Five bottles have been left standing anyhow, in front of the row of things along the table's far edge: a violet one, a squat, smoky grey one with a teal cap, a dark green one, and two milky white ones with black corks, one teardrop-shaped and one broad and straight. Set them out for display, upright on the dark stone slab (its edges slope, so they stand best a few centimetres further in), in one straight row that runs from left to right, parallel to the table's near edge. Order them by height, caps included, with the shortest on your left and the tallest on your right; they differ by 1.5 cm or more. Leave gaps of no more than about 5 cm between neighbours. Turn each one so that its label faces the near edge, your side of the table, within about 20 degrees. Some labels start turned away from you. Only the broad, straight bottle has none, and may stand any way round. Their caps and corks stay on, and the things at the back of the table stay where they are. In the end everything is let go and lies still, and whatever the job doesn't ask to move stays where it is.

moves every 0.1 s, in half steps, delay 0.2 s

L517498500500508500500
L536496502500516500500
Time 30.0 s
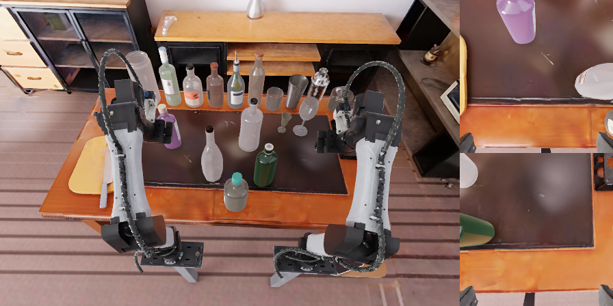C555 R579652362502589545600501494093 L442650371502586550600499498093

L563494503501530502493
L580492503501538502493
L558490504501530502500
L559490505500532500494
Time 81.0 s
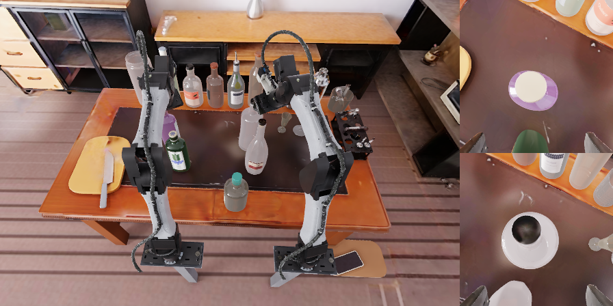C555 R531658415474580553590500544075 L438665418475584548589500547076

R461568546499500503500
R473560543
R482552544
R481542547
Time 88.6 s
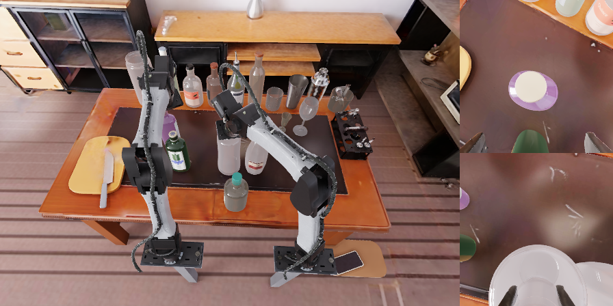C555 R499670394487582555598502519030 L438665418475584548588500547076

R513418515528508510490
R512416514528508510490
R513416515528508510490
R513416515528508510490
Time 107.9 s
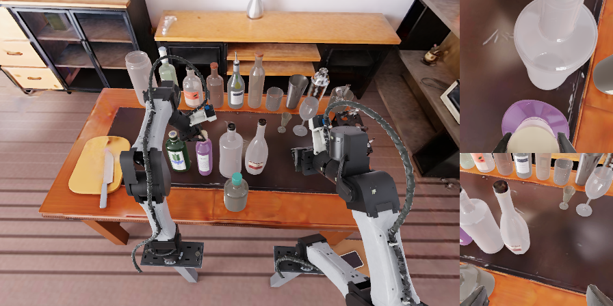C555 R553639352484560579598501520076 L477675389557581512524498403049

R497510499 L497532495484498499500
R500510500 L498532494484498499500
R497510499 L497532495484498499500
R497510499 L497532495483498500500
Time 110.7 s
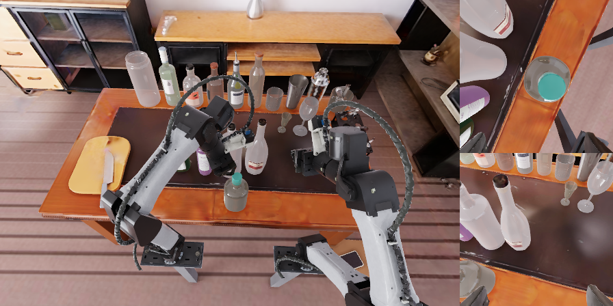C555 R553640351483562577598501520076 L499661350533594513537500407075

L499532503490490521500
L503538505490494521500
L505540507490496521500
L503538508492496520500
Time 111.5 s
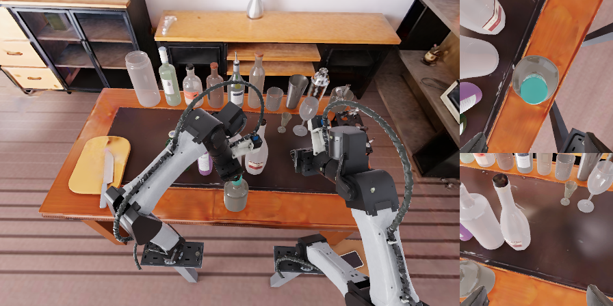C555 R553640351483562577598501520076 L502662346528595512538500408075

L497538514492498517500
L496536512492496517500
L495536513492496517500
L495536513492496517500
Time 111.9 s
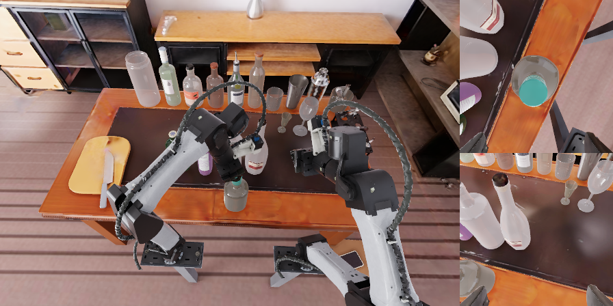C555 R553641351483562577598501520076 L503662347527596511538500407075

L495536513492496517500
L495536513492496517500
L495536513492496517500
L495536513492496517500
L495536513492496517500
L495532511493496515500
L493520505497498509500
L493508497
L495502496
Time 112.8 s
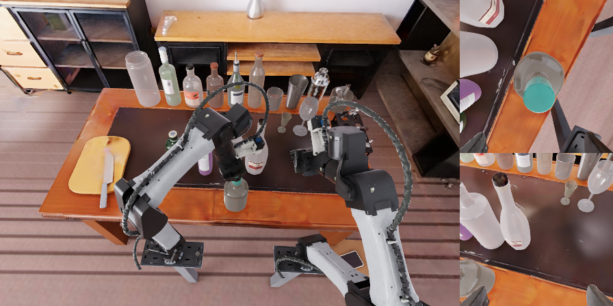C555 R553641351483562577598501520076 L503667349521597508538500408075

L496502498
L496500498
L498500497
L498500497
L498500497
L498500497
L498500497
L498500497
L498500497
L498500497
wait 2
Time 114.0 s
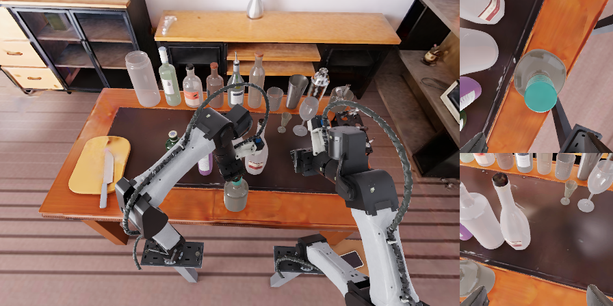C555 R553641351483562577598501520076 L502667348520598509539500408075

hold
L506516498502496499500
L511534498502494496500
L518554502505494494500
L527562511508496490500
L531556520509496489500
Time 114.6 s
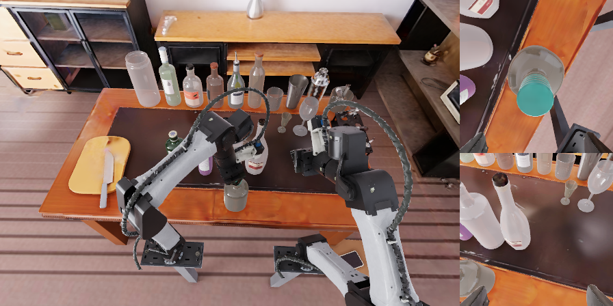C555 R553641351483562577598501520076 L502673346518598506540498408075

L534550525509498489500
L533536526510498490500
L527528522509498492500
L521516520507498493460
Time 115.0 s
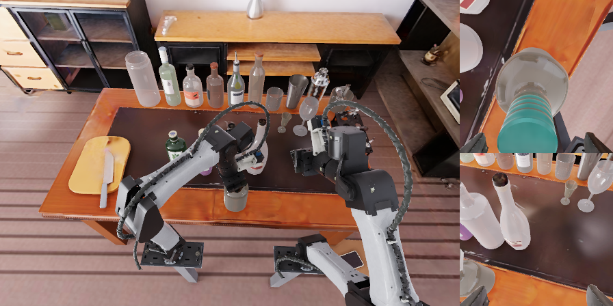C555 R553641351483562577598501520076 L504684347518598507541498409075

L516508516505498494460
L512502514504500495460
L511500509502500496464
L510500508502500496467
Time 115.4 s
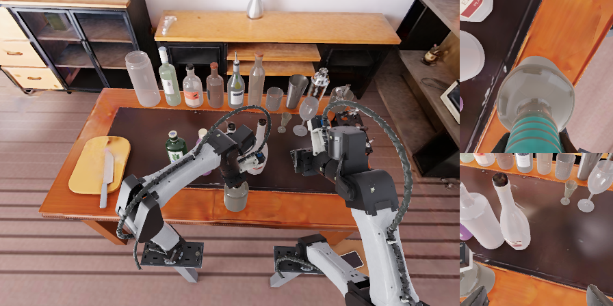C555 R553641351483562577598501520076 L506686348520598509542500409035

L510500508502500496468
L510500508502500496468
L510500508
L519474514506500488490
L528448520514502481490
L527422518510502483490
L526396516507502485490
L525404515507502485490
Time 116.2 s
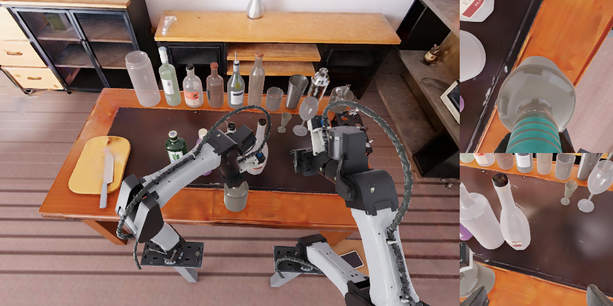C555 R553641351483562577598501520076 L506685348519598509542500409033

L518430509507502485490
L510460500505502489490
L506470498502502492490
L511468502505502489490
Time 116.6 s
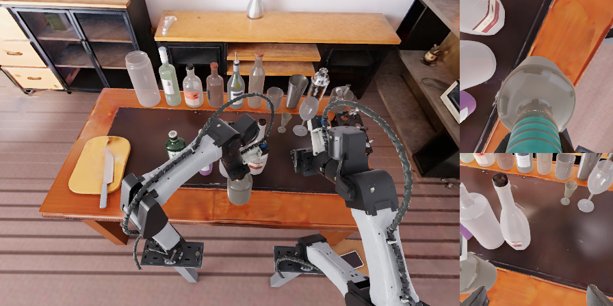C555 R553641351483562577598501520076 L508676350521597511542501409033

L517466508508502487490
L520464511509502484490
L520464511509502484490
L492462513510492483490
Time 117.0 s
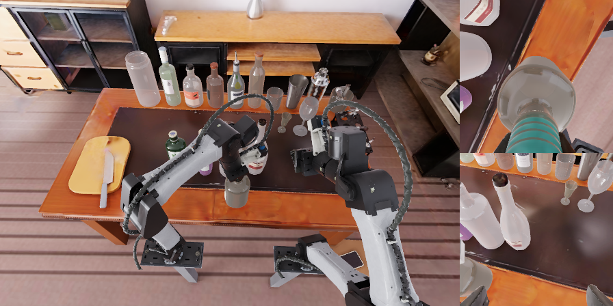C555 R553641351483562577598501520076 L506677349519598509542500409033

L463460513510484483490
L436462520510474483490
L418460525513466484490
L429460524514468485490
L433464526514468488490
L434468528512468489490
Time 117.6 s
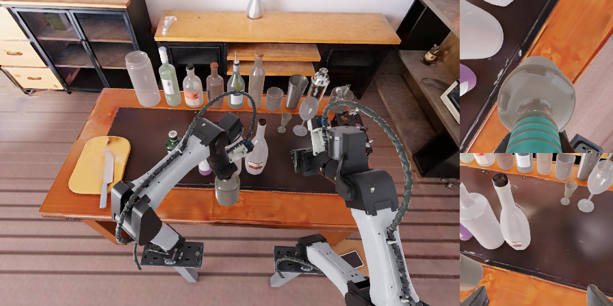C555 R553641351483562577598501520076 L494677352519597512557499418033

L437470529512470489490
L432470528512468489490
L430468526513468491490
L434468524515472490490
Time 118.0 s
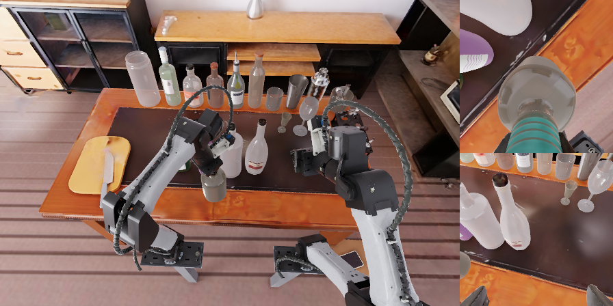C555 R553641351483562577598501520076 L482677356516598515570499429033

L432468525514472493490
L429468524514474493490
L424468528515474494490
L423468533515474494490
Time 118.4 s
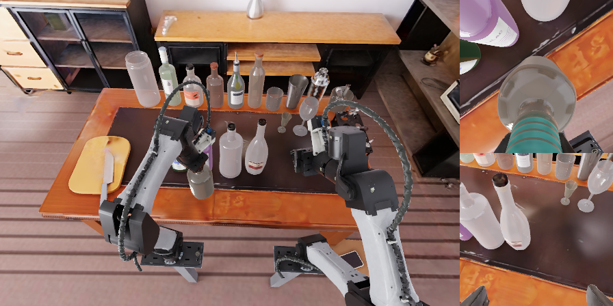C555 R553641351483562577598501520076 L470677359513598517583499444033

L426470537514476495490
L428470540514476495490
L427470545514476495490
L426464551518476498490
